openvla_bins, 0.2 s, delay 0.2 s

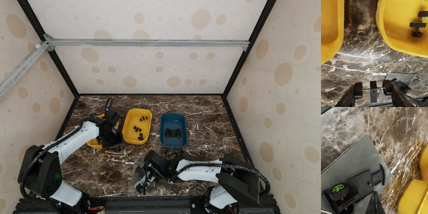R -81 331 794, -59 35 73, -62 -78 -13, 0. L -223 213 830, 19 60 78, 96 -30 0, 51. Camera 866, 2 -65 -76

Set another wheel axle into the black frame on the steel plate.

128 128 128 128 128 128 0 150 149 120 117 105 100 128
